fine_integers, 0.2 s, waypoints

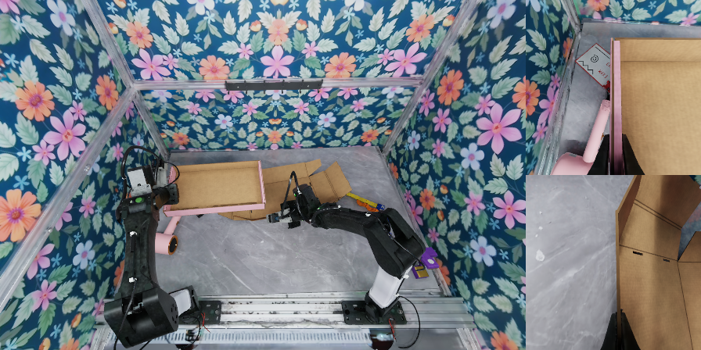R 330 8 65, 25 70 -67, 85 17 50, 4. L 340 387 241, 69 6 -72, 9 -100 0, 10. Camera -107 50 910, 61 1 -79, 0 -100 -2
32973,763,6491,-15111,-22421,-11645,372,33981,38706,24098,-28770,-1286,-11612,1047

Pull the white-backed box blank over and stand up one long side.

29413,-531,6746,-14361,-22368,-10344,0,37934,38477,23805,-28830,-1119,-11608,0
